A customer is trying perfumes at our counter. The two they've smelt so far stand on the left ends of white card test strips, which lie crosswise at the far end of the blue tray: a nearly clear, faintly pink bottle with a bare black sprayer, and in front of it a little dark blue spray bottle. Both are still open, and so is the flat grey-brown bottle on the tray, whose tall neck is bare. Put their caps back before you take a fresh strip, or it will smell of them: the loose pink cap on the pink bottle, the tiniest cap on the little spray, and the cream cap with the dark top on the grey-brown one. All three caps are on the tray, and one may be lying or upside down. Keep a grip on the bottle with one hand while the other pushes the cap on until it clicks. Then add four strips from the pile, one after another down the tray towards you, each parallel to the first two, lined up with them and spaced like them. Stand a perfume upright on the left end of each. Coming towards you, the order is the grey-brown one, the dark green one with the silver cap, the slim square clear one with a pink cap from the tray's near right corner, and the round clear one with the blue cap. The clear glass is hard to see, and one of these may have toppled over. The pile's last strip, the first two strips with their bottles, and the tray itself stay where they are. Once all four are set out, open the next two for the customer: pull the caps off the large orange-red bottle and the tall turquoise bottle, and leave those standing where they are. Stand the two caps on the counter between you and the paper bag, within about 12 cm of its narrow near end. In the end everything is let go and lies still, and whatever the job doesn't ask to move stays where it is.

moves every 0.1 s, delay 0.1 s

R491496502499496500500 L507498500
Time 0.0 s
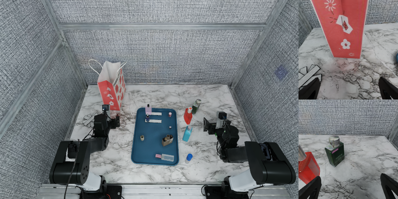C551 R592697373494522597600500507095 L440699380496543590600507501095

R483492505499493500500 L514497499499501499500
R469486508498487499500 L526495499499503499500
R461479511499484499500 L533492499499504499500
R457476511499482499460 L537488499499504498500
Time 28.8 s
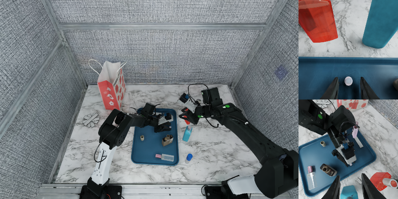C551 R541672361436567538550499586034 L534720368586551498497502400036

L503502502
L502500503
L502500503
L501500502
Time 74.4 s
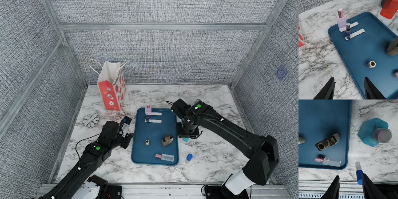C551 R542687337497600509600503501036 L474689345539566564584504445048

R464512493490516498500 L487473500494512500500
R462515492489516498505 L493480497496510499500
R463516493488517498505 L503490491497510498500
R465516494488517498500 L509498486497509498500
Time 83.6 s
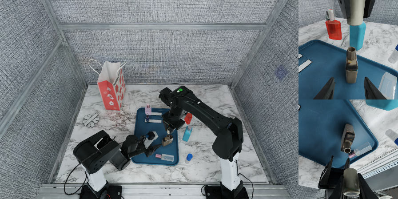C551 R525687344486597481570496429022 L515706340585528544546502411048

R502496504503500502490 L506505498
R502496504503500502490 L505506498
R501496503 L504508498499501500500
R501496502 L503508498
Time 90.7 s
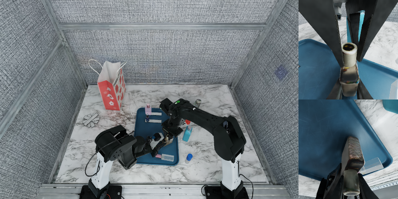C551 R525707344483597483570500429021 L523713342586528543545502411024

R500500500
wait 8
R501500500500500500523 L500500500500499500524
R501500500500500499523 L500500501500499500524
R501500500500500499520 L499500501500499500521
L499500502
L499500502503500502500
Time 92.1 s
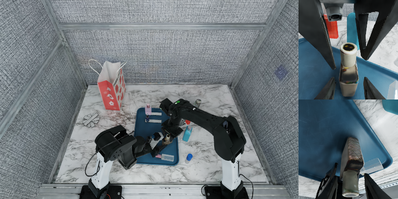C551 R526707344483597483570500429043 L523713342586528543545499411047

L499500502503500502500
L499500502503500502500
R502493500 L494497497
R504487499498500499500 L488495493500500502500
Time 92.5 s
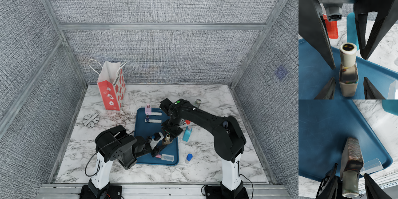C551 R526707344483597483570500429043 L523713342586528543545500411047

R509476500498498498500 L479491488499501503500
R515468501499497497500 L475485487498502503500
R524468502501491495500 L466490491497502505500
R531469501504486493500 L461498493494502508500
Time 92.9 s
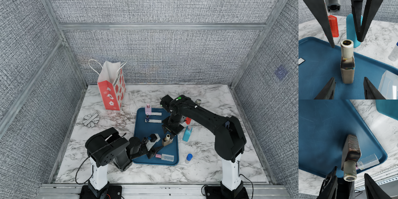C551 R527701345484597483571499430043 L516710339585529543545501411047

R528474500504485494500 L466507493493502509500
R529476498505483494500 L466511495492502509500
R529477497506482495500 L464512497491502509500
R529478497506483495500 L461512500491501508500
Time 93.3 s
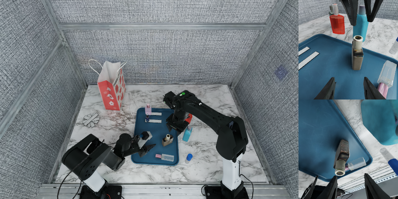C551 R534695346493598484580496440043 L504707340583535545547502412047

R529479497507483496500 L462508501492501508500
R529482497507482496500 L463508501492502507500
R529485497507482496500 L464505503492502507500
R528486497508482497500 L464503506493501506495
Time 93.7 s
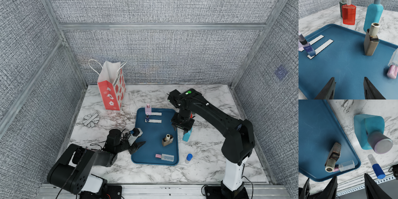C551 R541690346498599490588497453043 L490708345577542547552501414047

R527487498509482497500 L464503506493501506495
R526488500510482498500 L464505505492501506500
R524488502510481498500 L464505505492500506500
R524489503510481499500 L464504506492500505500
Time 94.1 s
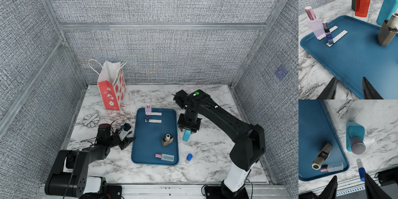C551 R549687344503600496594496467043 L476708350571549550557502418042

R524490502510481499500 L464505506491500505500
R524490501510481499500 L464506507490500505494
R522490501510481500500 L465506506490499505494
R521490502510481500500 L465505506490499505500
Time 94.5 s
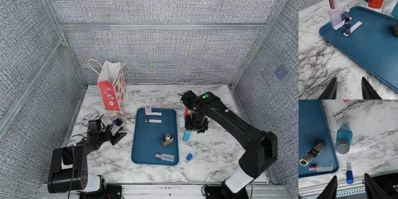C551 R556685343504600502598497481043 L464708356565556552561503421040

R515493503509486500500 L476504501492500503500
R515493503509486500500 L475504503491499503500
R516493502509485500500 L472505505491498503500
R519492501509483501500 L463505511490496504500
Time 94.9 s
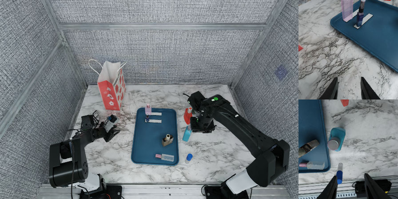C551 R563683341504599509600497497043 L453708361560562551563502423037

R514492502508486501500 L472505506492497504500
R513492501508485502500 L473505505491497504500
R514493501509484503500 L471506506490497504500
R517492499509482504500 L462505513489495505500
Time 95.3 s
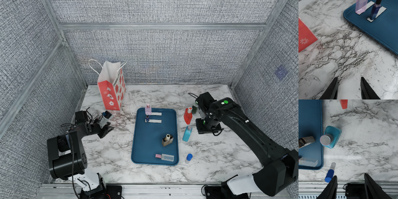C551 R568681340502599515600497509043 L443709366554567550567502425037

R510492500508486504500 L472505507490496503500
R509491501508485504500 L475506506489497503500
R512493501509484504500 L474507507488496503500
R518492499510483505500 L466506514487495504500
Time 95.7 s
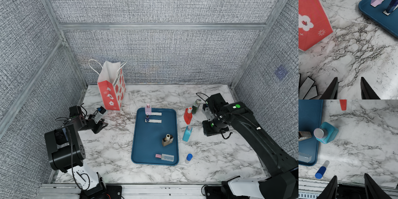C551 R574679339499598520598497519043 L434709371549572550570503428037

R511491500509486504500 L474505508490495503500
R508491502509485504500 L477505509489495503500
R508493502508485504500 L477506511488495502500
R513493502508485505500 L471506520486493503500
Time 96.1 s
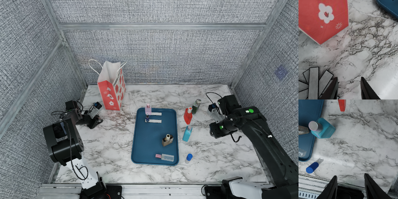C551 R581677337494596526595498530043 L423709379542578547573502432037

R508492502508487504500 L477506514488494502500
R500494503507489504500 L481507510489494502500
R494497503505492503500 L485507508489495501500
R494498503504494503500 L484507511490495501500
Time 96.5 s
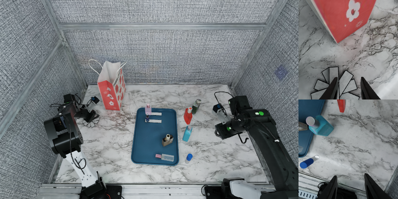C551 R585675337490595529593498538043 L416710387536582545575503434037

R495498504504496503500 L486507511491496500500
R495498504504497503500 L490507506491496500500
R496498504503498503500 L495506500491497499500
R498498504503499502500 L499509497492497498500
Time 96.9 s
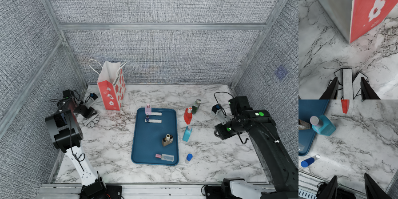C551 R584675337488595530591499541043 L411710393532584543577504436037

R499499503 L501511496494498497500
L502514497494498497500
L502514499495498498500
L501514500496498498500
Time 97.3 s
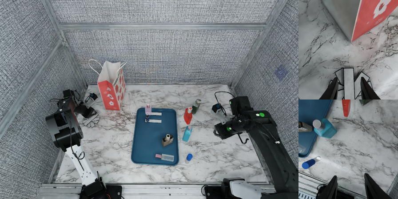C551 R584675338486594532591499542043 L410712393531585542577503436037

L500512502497498498500
L501510501497499498500
L502509499497499498500
L502506499497499498500
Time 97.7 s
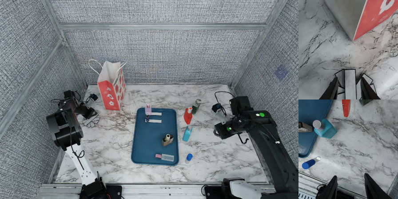C551 R584675338486594532591499542043 L410715394531586541578502437037

L502504499497499498500
L503504498497499498500
L503504498497499498500
L503504498497499498500
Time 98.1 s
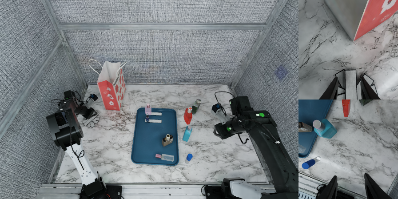C551 R584675338486594532591499542043 L409715394531585542578502437037

L503503498497499499500
L502501498
L502500498
hold
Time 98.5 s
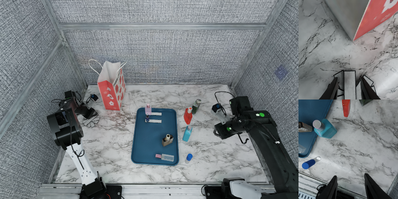C551 R584675338486594532591499542043 L410716394532586540578501438037

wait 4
L500504501
L501507502
L501508501
L501511501
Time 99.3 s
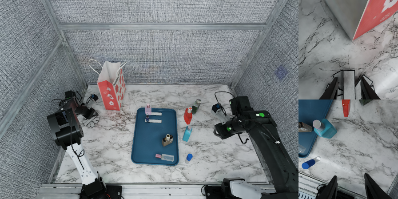C551 R584675338486594532591499542043 L410716394531586540578500438037

L500512501
L500511501
L501512500
L501512500
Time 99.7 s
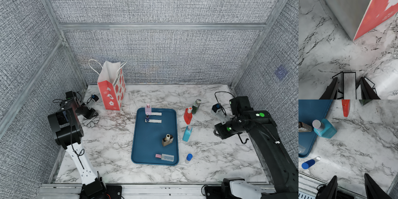C551 R584675338486594532591499542043 L410718395531586540578500438037

L501512500
L501512499
L501511499
L501510498
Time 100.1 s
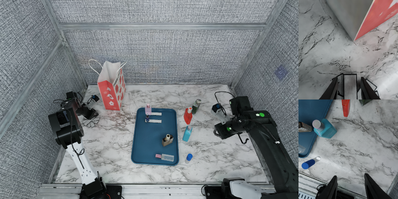C551 R584675338486594532591499542043 L410719395531586540578500438037

L501509498
L502508498
L501508498
L501507498
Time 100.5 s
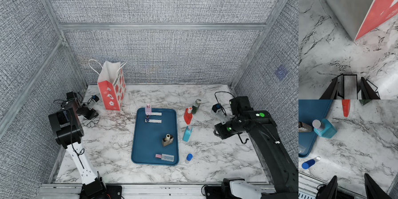C551 R584675338486594532591499542043 L410720395531586540578500438037

L501506498
L500504499
hold
hold
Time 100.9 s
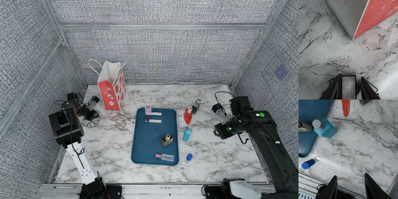C551 R584675338486594532591499542043 L411722395532586539578500438037

hold
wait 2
L500500499500500499495
L500500499500500499495
L501500499500500499494
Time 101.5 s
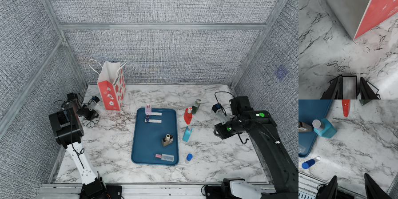C551 R584675338486594532591499542043 L411722395531586540578500438035

L500500500500500499494
L500499500500500499494
L500499500501500499494
L500498500501500499494
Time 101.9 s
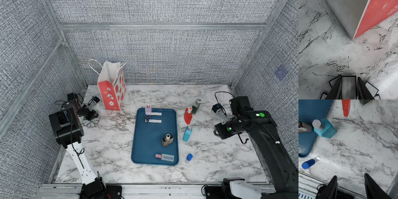C551 R584675338486594532591499542043 L411722395532586539578500438025

L501498501501500499494
L502498501501500499494
L502498501501500499495
L501498501501500500495
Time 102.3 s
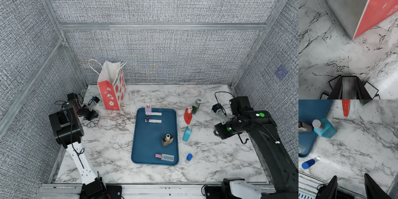C551 R584675338486594532591499542043 L411722395532586539578499438022

L501498501500500500507
hold
hold
hold
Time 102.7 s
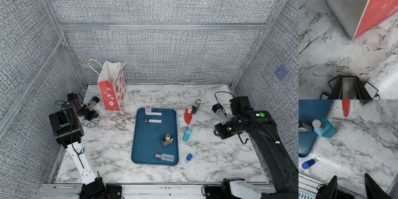C551 R584675338486594532591499542043 L411722395532586540578499438022

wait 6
L499498501
L499498501
L499498501
L499498501
L499499501
hold
hold
hold
L499488501501500500500
L499477501502500501500
L501469496502502500500
L505465490503504500500
L509467479505508499500
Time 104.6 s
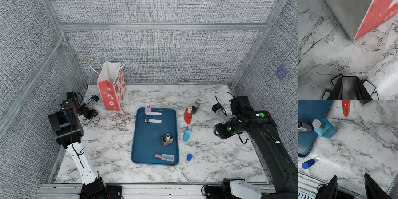C551 R584675338486594532591499542043 L411718395532586539578499438022

L513473470508512499500
L519485459506514498500
L522494455504514497500
L524497459504514498500
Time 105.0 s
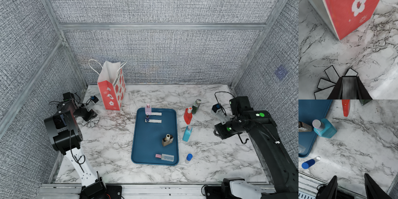C551 R584675338486594532591499542043 L414711388536584541574502432022

L531497464504514498500
L536496469504514499500
L539496474504514499500
L543497479503513500500
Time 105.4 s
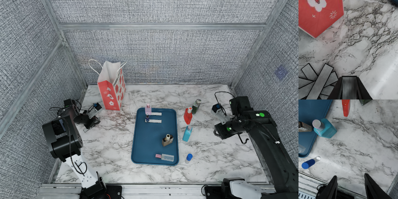C551 R584675338486594532591499542043 L422711374542583537565501424022

L547498482502512500500
L545499484501510500500
L544499487501510500500
L543500488500509501500
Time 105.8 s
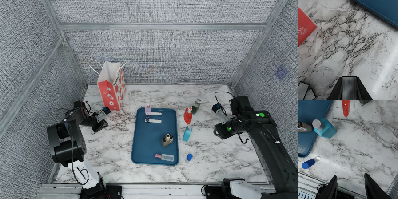C551 R584675338486594532591499542043 L435711368547583531555501416022

L543501489500508502500
L543501489500508502500
L541501490500507502500
L540501491500507502500
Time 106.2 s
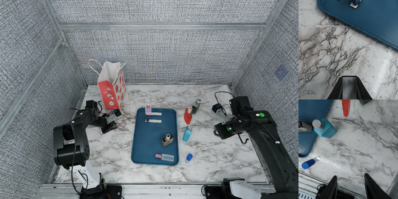C551 R584675338486594532591499542043 L452710365550583525543500410022

L541501493500506503500
L541501495500506503500
L541501497500506503500
L526501499501503503500
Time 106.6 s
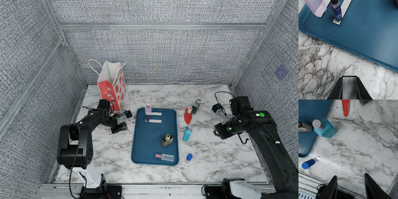C551 R584675338486594532591499542043 L465710363552583519535500406022

L526502500501504503500
L529502502501505503500
L537503502501507503500
L529504502500505503500
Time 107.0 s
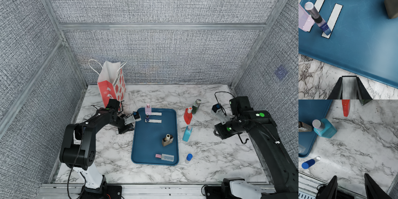C551 R584675338486594532591499542043 L478709361553584515526500403022

L528507502499505503500
L530508502499506503500
L537508502499508503500
L543510501499510503500
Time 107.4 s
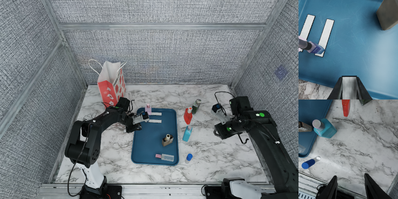C551 R584675338486594532591499542043 L489709361553584510518501402022

L542511503498511504500
L538511504498510504500
L537513506498511504500
L536514505498511504500
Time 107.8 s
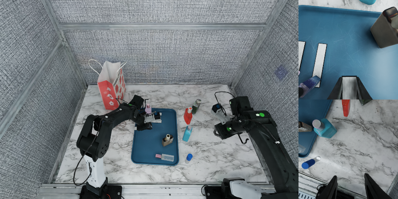C551 R584675338486594532591499542043 L505710363553584503504501400022

L531514505498510504500
L525517506500508503500
L518518506502506502500
L514518507503505502500
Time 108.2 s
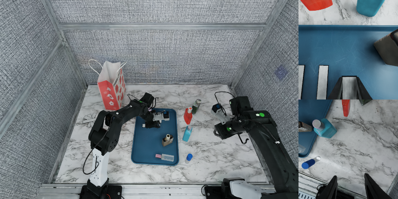C551 R584675338486594532591499542043 L515711366553585498496501400022

L509515505502504502500
L505515503502503502500
L501517501501502502500
L500519499
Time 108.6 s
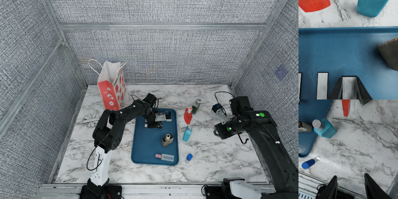C551 R584675338486594532591499542043 L518715367553585497493501400022

L499522497500502503500
L499520497500502503500
L497521495499501503500
L497522494499501503500
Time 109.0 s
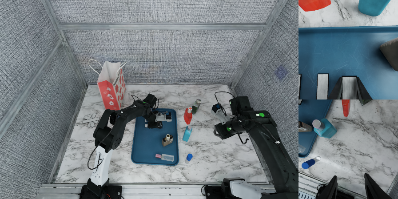C551 R584675338486594532591499542043 L519716367553585497493501400022

L497522494499501503500
L497521496499501503500
L497520497
L497518496
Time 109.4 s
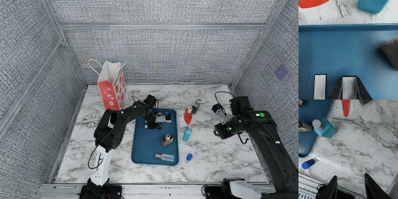C551 R584675338486594532591499542043 L518718367553585496493500400022

L497516496
L497516496
L497515496
L497515496
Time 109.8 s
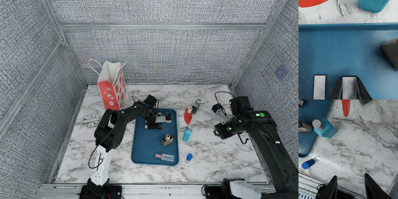C551 R584675338486594532591499542043 L518719367553585496493500400022

L497514496
L499509498
L500503499
hold
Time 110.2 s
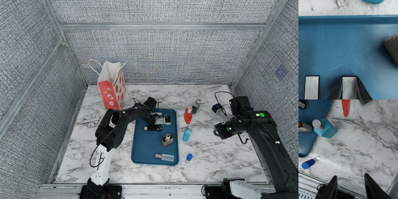C551 R584675338486594532591499542043 L518723366551586495492499400022

hold
hold
hold
L500499500500499500520
L500499500500499500520
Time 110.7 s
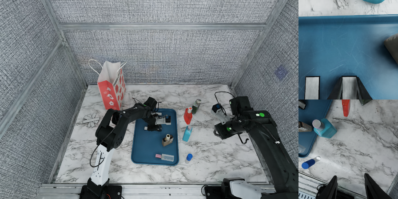C551 R584675338486594532591499542043 L518723366550586495492500400026

L500499500500499500512
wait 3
L501487501
L501476501501500499500
L494470495501498502500
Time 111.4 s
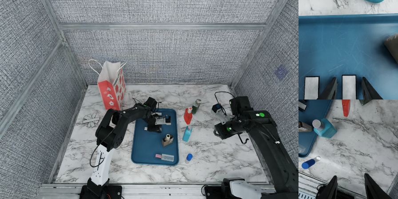C551 R584675338486594532591499542043 L518723366550586496492500400041

L488464489501497504500
L479463481502495506500
L472469472502494508500
L473480473500494509500
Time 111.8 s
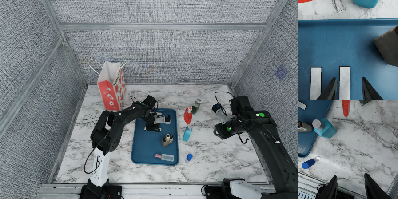C551 R584675338486594532591499542043 L514715363547588498494501400041

L469486477500495509500
L464490481500495509500
L456491480500496510500
L465490486500497507500
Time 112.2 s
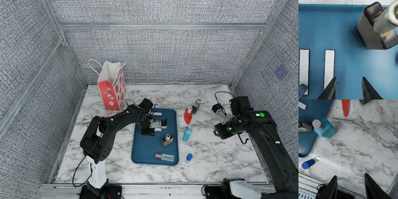C551 R584675338486594532591499542043 L506712354539592500498501400041

L462490493501497506500
L458492496501498507500
L453494495500499507500
L451492499500499507496
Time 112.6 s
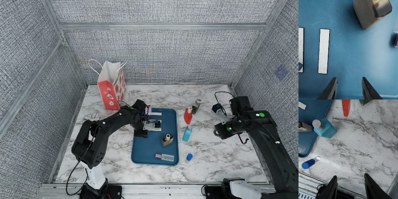C551 R584675338486594532591499542044 L496711352534594501501500400041

L451493502500500507500
L451493503500500507500
L451495505500500507500
L452495506499500507500
